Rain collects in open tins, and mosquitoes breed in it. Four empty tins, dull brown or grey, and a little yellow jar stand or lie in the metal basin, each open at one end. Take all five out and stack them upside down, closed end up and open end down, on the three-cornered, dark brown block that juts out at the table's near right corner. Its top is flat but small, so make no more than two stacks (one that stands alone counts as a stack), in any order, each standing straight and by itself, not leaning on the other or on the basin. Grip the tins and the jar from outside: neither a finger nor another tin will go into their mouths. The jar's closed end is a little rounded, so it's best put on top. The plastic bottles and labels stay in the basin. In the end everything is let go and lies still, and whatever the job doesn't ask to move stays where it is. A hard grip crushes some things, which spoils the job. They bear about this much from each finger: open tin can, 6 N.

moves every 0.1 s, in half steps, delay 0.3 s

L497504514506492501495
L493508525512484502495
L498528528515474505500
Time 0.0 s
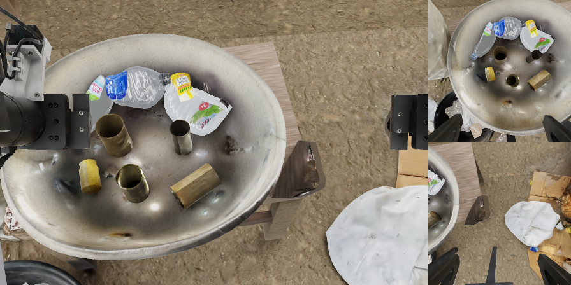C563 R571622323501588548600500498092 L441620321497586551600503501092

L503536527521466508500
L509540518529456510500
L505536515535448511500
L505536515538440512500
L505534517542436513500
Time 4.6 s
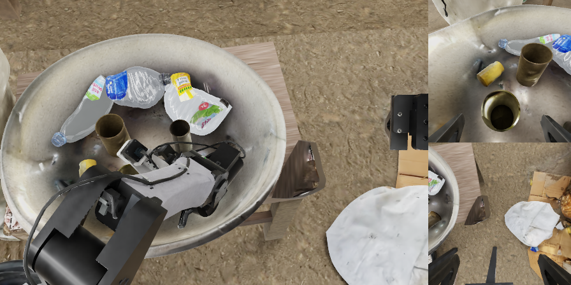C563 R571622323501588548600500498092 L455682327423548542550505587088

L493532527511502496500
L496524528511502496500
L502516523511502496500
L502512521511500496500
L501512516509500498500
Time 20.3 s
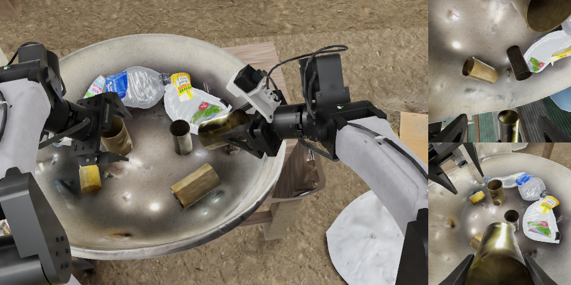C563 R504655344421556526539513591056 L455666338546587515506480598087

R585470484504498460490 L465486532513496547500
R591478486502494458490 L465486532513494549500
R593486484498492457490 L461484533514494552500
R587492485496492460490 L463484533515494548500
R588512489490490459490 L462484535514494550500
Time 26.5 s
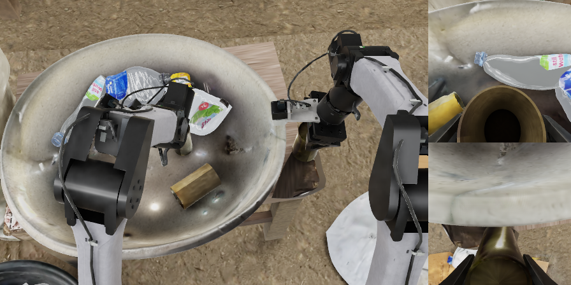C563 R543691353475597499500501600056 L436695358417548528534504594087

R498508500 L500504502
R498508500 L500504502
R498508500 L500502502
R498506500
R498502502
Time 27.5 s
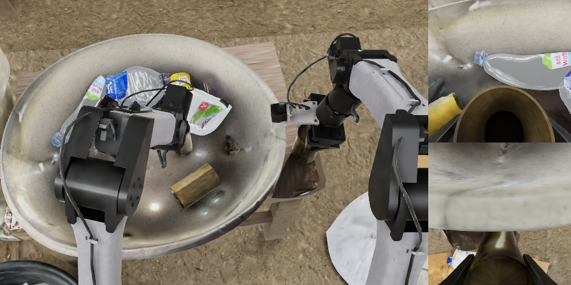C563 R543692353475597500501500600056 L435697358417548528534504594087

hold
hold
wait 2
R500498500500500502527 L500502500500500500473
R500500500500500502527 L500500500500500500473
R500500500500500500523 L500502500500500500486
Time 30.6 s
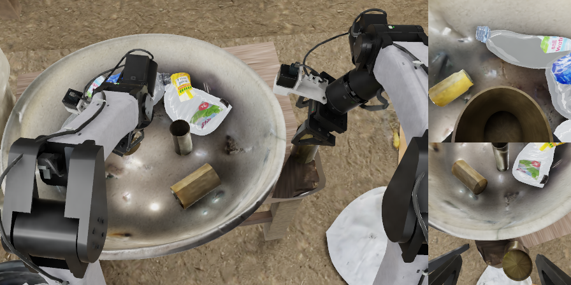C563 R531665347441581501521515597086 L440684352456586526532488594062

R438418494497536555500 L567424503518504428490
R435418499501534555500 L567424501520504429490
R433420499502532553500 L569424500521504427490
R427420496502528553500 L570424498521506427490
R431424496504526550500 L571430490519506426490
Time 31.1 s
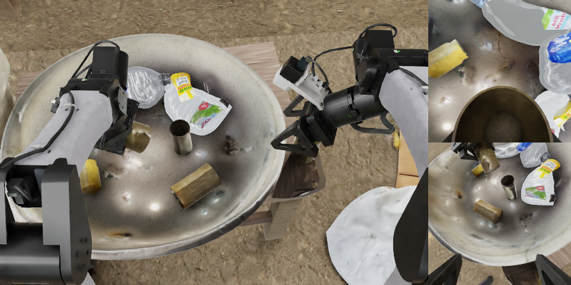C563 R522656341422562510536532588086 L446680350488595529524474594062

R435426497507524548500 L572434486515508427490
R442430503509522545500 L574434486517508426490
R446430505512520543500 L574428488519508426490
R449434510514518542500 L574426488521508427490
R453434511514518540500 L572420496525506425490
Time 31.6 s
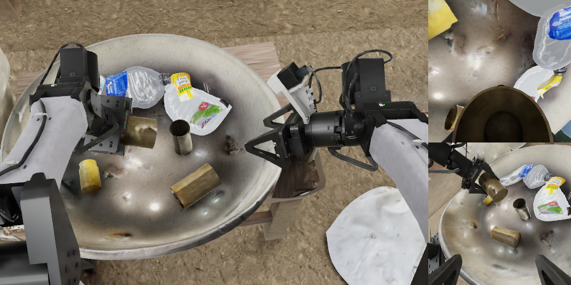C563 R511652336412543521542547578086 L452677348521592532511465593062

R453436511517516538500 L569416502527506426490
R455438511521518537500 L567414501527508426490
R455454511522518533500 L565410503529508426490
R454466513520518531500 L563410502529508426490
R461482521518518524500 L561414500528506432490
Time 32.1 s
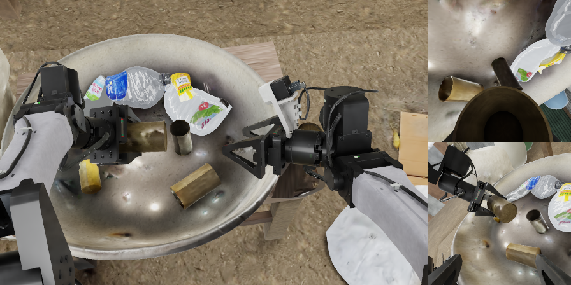C563 R502653333408527529539559571086 L459676343551579534496463593062

R469498524513516519500 L555414501528506442490
R478502526510514512500 L549414502526506450490
R487490524512512511500 L540412506526506460490
R485478524515510509500 L539418500525508466490
R486474520517508507500 L540424494522508472490
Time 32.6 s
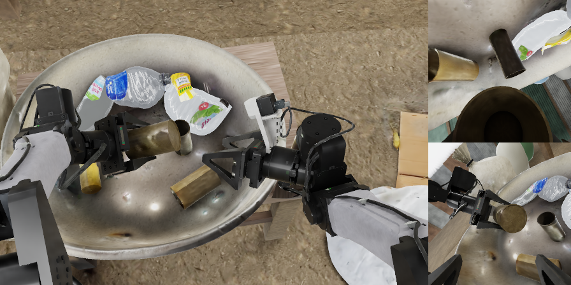C563 R494659332408519533537565567086 L465675341570560538482464591062

R484474517515506507500 L541430488519510475490
R486474518515504505500 L541430488519512477490
R488474520513504505500 L539432489519512477490
R486472520515504505500 L541434488519514477490
R485468522515504505500 L544434486519514477490
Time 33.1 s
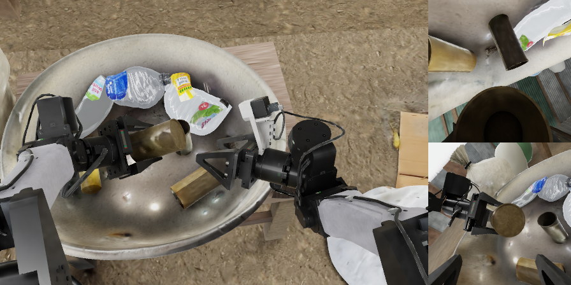C563 R492660333408517534537565566086 L467674340573555541477464590062

R485466524517504505500 L543434488518514479490
R489462524517506507500 L538432491518512479490
R491460525517506507500 L533432496520512482490
R491458525519506508500 L529432498520512482490
R493458525519504506500 L529432498520514484490
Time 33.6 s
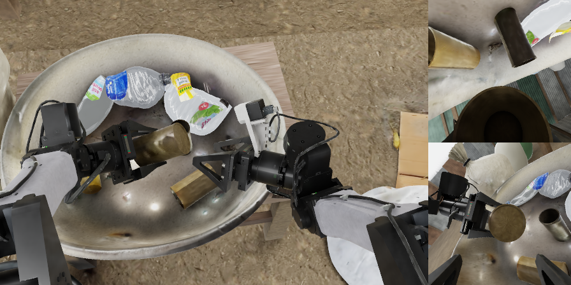C563 R491662332408519533537566565086 L470674338575553540476465591062

R493460523519504506500 L529434498520514484490
R494462521517504505500 L529434498518514483490
R495474513511504504500 L527440497518512483490
R498484508507502504500 L521454498513510486490
R499494504 L515470499508508489490
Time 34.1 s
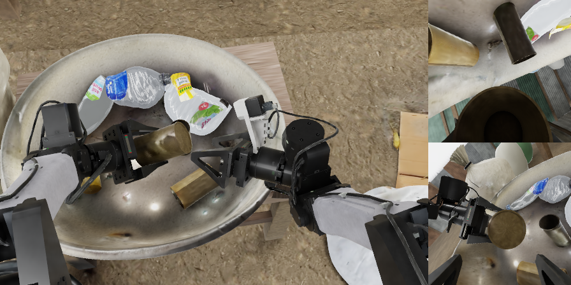C563 R490659335408515536537563568086 L471672337576550541476463590062

L508484500504506493490
L504490501501502494490
L502494502
L499498504
hold
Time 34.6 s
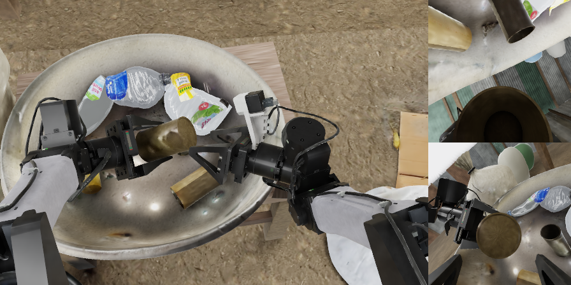C563 R489656335408513536536562570086 L474666337581543540478459589062

hold
hold
R486502507496500497500
R474502517
R461504521495498497500
R462514515491498496500
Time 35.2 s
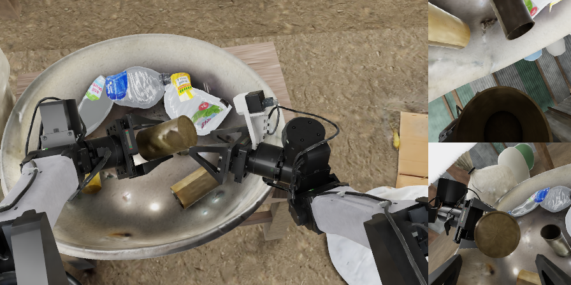C563 R489656336408512537536561570086 L474666337581542540477459588062

R467520510489498496500
R475522505487498495500
R481520504489500496500
R485520503489500496500
R485520501489498496500
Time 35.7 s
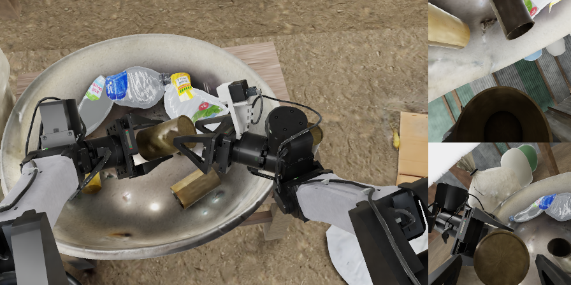C563 R481654339407511534534560572086 L474666337581542540477459588062

R484522501491498494500
R484522501491498494500
R486522499491498494500
R492522498491498494500
R496520499491500496500
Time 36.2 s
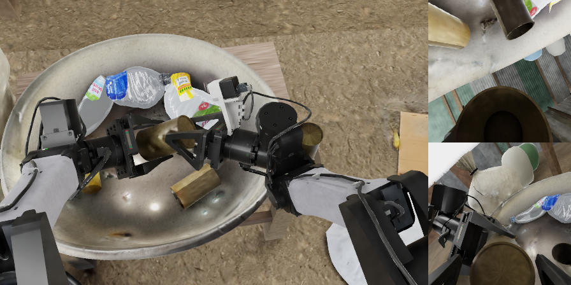C563 R478654340406511533533561572086 L474666337581542540477459588062

R498520498491500496500
R499520496491500496500
R499516496493500495500
R499516496493500495500
R501514496493500496500
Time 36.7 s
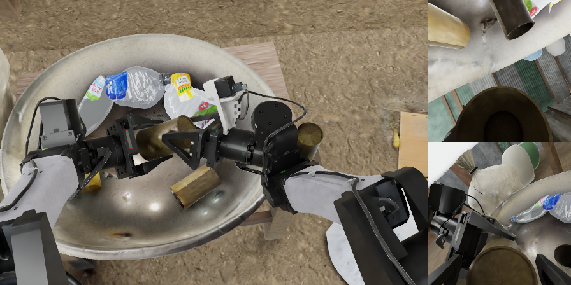C563 R477655341406512533533561572086 L474666337581542540477459588062

R500510498
R500506498
hold
hold
hold
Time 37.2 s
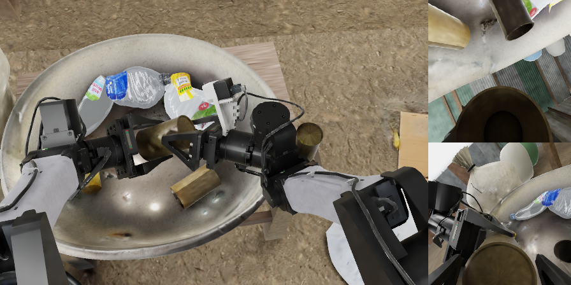C563 R477657340407514533534563570086 L474666337581543541477459588062

hold
R500500500500500500473
R500500500500500500473
R500500500500500500486
hold
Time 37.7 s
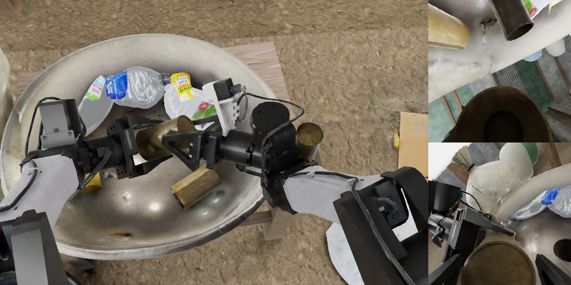C563 R477657340407515533534563570074 L474666337581543541477459588062

hold
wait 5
R500500500500500500460 L500500500500500500520
R500500500500500500460 L500500500500500500520
R500500500500500500460 L500500500500500500517
hold
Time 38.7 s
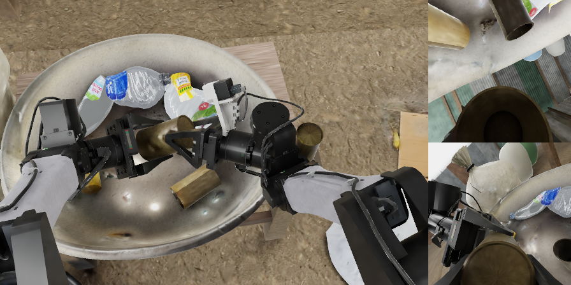C563 R477657341407515533534563570062 L474666337581543541477459588063

R500494500 L501504496
R500494500 L501504496
R500494500 L495502483496504499500
R500494500 L492502468494508499500
R500494500 L480496455492508498500
R500496500 L467486449490508498500
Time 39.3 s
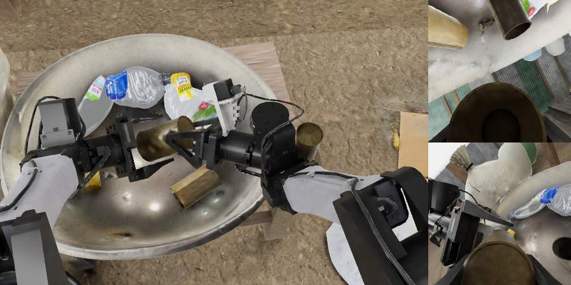C563 R477658341407516533535564569062 L473665338581543541477458588080

R511502494500496498490 L452476454490504498500
R521508486497494495490 L447468459492504498500
R547514479494494489490 L457480471484504501500
R571518471491494482490 L471498480473504501500
R592504467495496475490 L495518507460510506488
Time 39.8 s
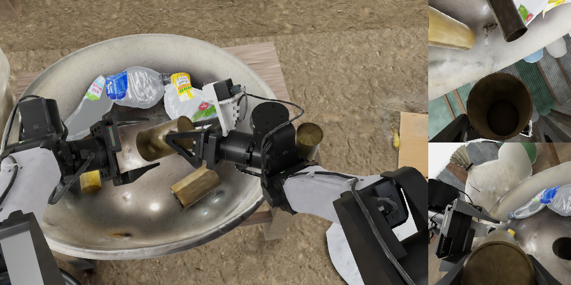C563 R477658340407516533535564568062 L464662335579546541479457588080

R595492462500496471490 L504532529451514513488
R587490454500494469490 L518544544445516518494
R581500451496492467490 L531554541441518519500
R556510456493490472490 L526548511448512514500
R553506460493490472490 L523552507450510514500
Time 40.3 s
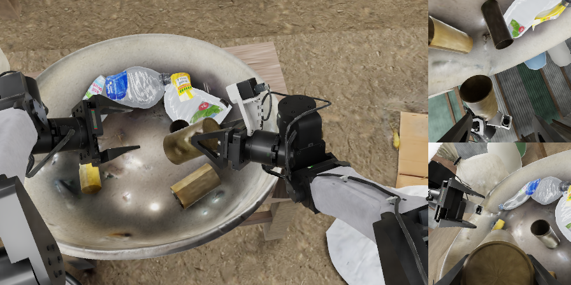C563 R493657339411529536546560566062 L460661344578556530486469594069

R556494462497490473490 L523554509450508514500
R558484467501492476490 L522550513456508514500
R566478468503494474490 L528560512461508513500
R570482467502494470490 L531564508463508511500
R567486469502496470490 L525560509467506510500
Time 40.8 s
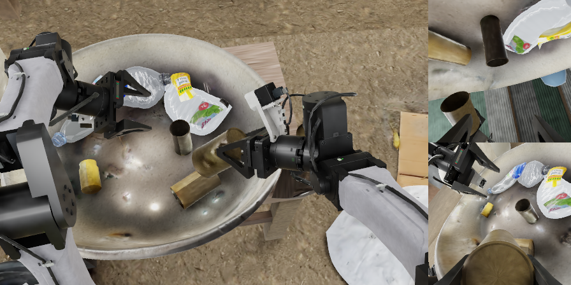C563 R504659335417546533555554564062 L465669356573567513497484599069

R576484466501496465490 L525566489470504508500
R583482464501496464490 L526568462468502506500
R574482466500496467490 L519558455471500504500
R578484467501496465490 L512550460473500503500
R582488467501496464490 L504538468479500502500
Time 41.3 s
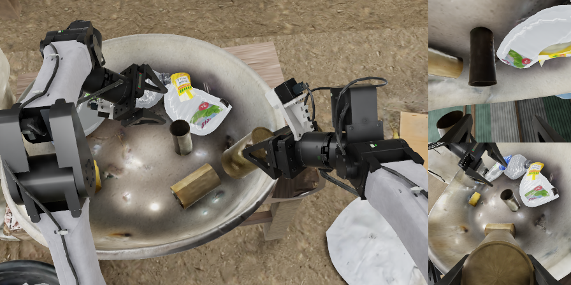C563 R517657333428559535565541564062 L470677362570571503503493600069

R575488470500498467490 L501532474481500502500
R578492477502500468490 L501530474481500502500
R581496482503502466490 L501530474481500502500
R569496483504500472490 L501528474483500503500
R562508494504504468490 L501524474484500501500
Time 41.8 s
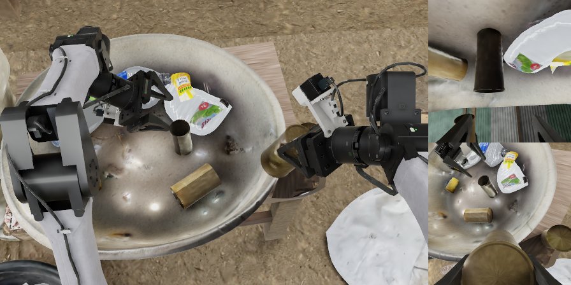C563 R532655333443572538574525563062 L472680360570572500503497600069

R558524506505506466490 L503516476486500499500
R540546514505504466490 L502510482490500500500
R522568521506504469490 L503504486492500500500
R511570518505500476490 L502500490
R499578516499498484490 L501498494
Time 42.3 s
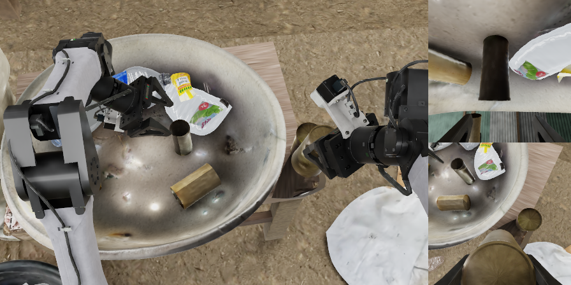C563 R543657334458580543580510560062 L472683358569572497503501600069

R496570518500500490490
R493566515502498492490
R492560509
R495548505498500498490
R495540503
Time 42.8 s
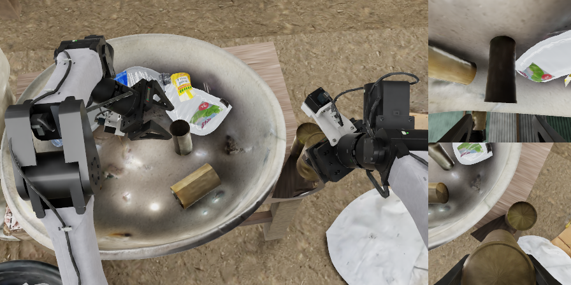C563 R544672337469585542580499560062 L472684357569572494503505600069

R496534497496500501490
R495532493
R496530491494500501490
R496532489494500501490
R496532487491500502490
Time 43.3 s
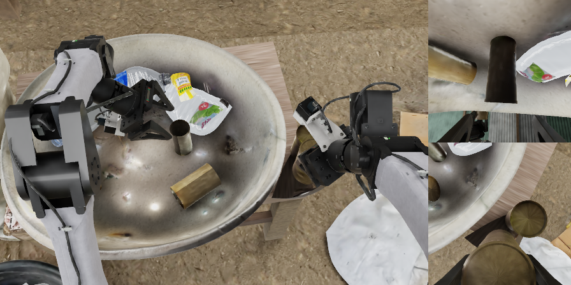C563 R543679339470586542580498560062 L472684357569572494503505600069

R497532485491502502490
R498526487493502503490
R498520487
R498514489
R498514487
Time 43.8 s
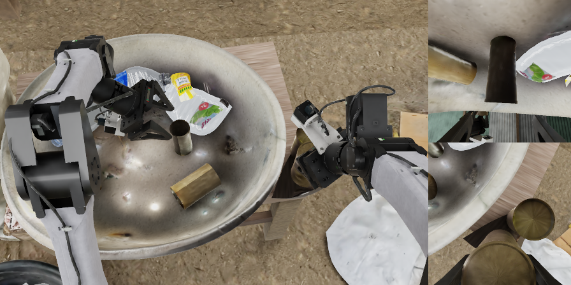C563 R542682338470587540580499560062 L472684357569572494503505600069

R498514487
R498514487
R498512487
R498508491
R497504495
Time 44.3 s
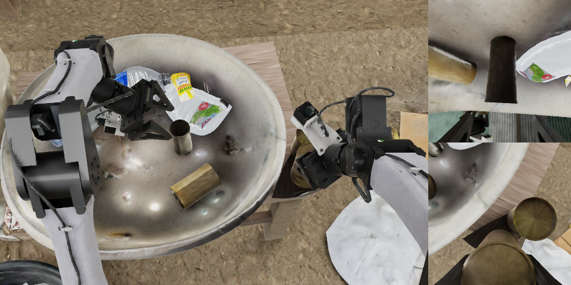C563 R542683338470587540580499560062 L472684357569572494503505600069

hold
hold
hold
R498504502 L508516510506498499500
R497508505504498503490 L517532518510498500500
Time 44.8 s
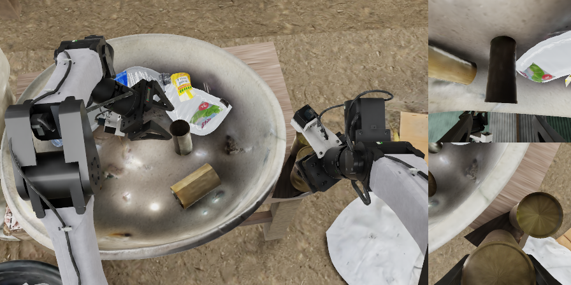C563 R542684337470587539580500560062 L472684357569572494503505600069

R497512505 L523544517510498500500
R497512504 L527540520512500500500
R497510505502500502490 L523536517510500500500
R497506505 L517530516511500498500
R497504505 L513524517509500498500
R497502504 L511522515506500499500
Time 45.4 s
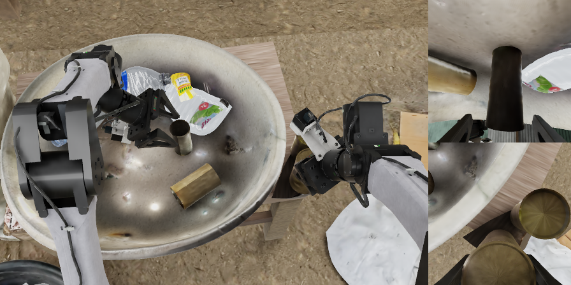C563 R542687337470587539580501560062 L475691355569572494503506600069

R498504502 L514520513
R498504500 L515524507
R498506500 L514528503
R498504500500498502490 L511528504502500498500
L511522508
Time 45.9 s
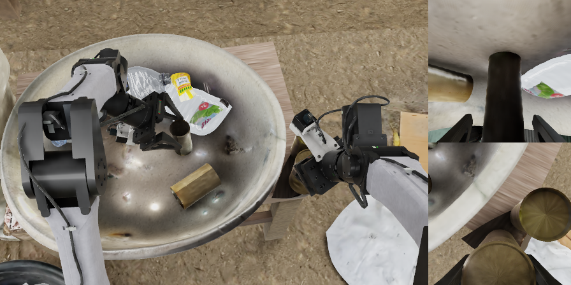C563 R542688337470587539581501559062 L477694355569573495503504600069

L508516512
R497498504 L508516510
R497498504 L506516509
R499498504 L507514507
R499496504 L507514507
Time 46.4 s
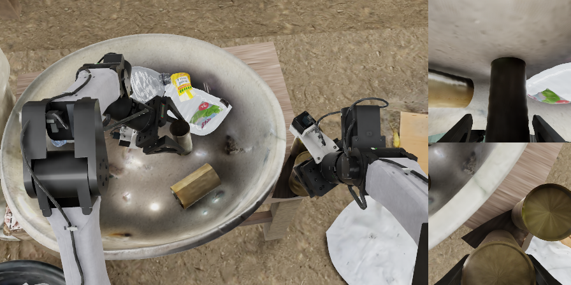C563 R542689336470587538581502559062 L478696355568573495502504600069

R499496504 L507512507
R499496504 L505508505
R501496504 L502502502
R502498502
hold
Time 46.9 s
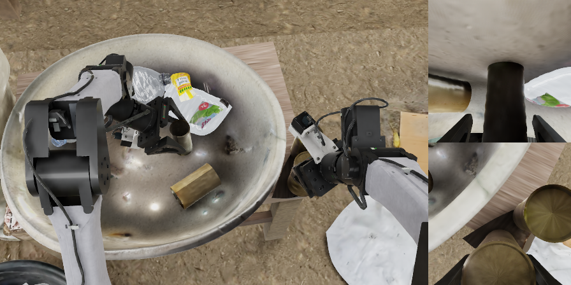C563 R542689336469587538580503560062 L478698355568573495503504600069

hold
hold
R500498502502500500527 L500498500498500498473
R500498502502500500527 L500498500498500498473
R500498502500500500523 L500498500498500498486
hold
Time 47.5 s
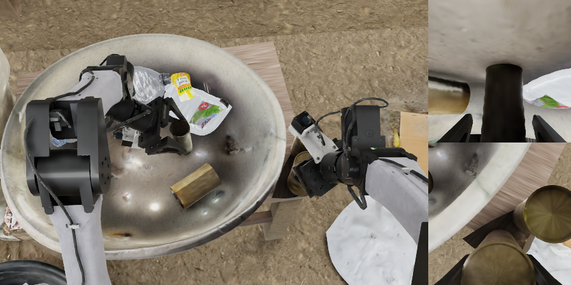C563 R542689337469587538580502560064 L479698356569573496503503600056

hold
hold
L500498500500502500460
L500498500500500500460
L500498500500500500460
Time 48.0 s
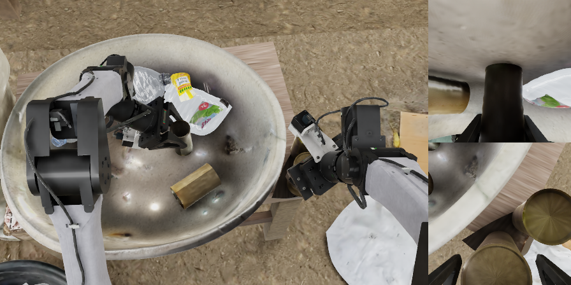C563 R542689337469586539580502560087 L479698356569572496503503600045

hold
R501502496
R502496480492500500500 L500486498
R505490464488498500500 L501476496500502500490
R507466455487498502500 L499456506510506502490
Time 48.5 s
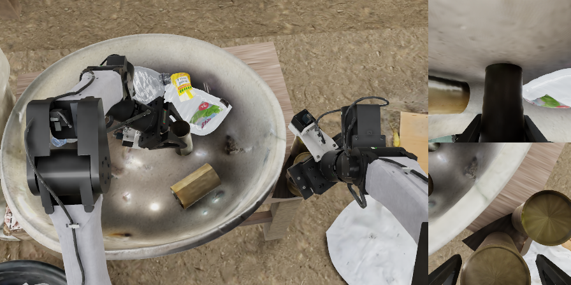C563 R542689338469586540580502560087 L479698356569572496503503600044

R508438451489496504500 L498438520524508503490
R508410461491500513500 L498434522538512506490
R506402469492502519500 L498430520548514506490
R500428467488502518500 L498432520548512506490
R492436478483504525481 L498440520552514506490
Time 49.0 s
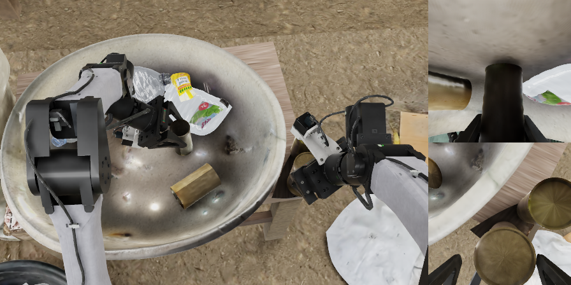C563 R543682333467588535580506560087 L479696355569572495505502600044

R483434493479504533481 L498450522555514509490
R484440501482506531490 L498458518551514508490
R477448512476508536500 L500454522555514509490
R469454514469508541500 L500448529561516510490
R471464511471510535500 L501452527555514509490
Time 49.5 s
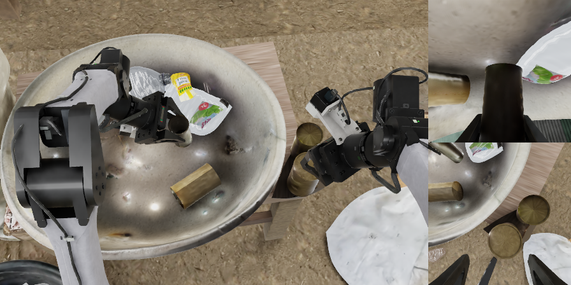C563 R543665336457583535579517559069 L479690355569573504512484598044

R465462520472510537500 L500448529559514510490
R459462520467512542500 L500448529563516511490
R465470522472510537500 L499452524557514509490
R458472526470510539500 L500448529561514510490
R449470529469510543500 L502444531567516511490
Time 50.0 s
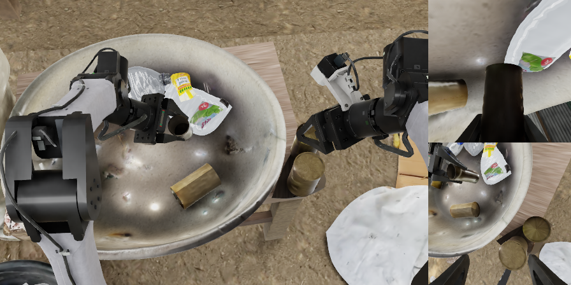C563 R539656344443577528576537554069 L479688355568572513519464591044

R456474526472508537500 L503446527559514510490
R447478528472508539500 L502442529563514511490
R436478532471508541500 L504438533567516509490
R443480529474506538500 L503444527559514510490
R440486535476506538500 L504438529564514509490
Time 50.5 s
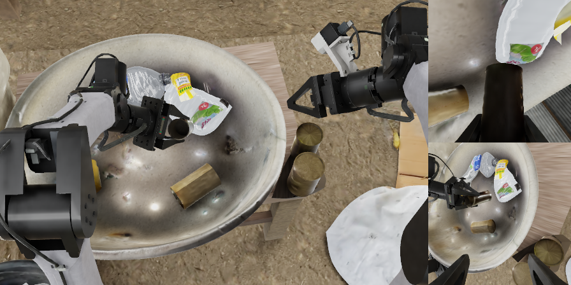C563 R533651353430567524569556545069 L480685355568570523527447581044

R436490544478508540500 L506434530568516507490
R443492540481508535500 L507438526562514506490
R433502540484506531500 L509432528566516507490
R427510538486504528500 L511428529570516508490
R434510534491504523500 L509430526566514507490
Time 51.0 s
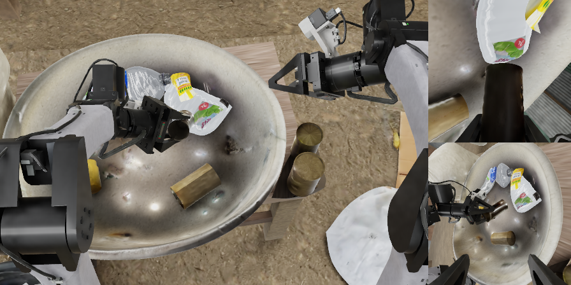C563 R524650360419556520559572536069 L480684355568567531534434568044

R429524518490500518500 L511426527570516506490
R428534504489498514500 L511422529576518507490
R447536498488498510500 L513420525580520508490
R465530499490498508500 L515416526584522509490
R487520502493502507500 L517412526588522509490
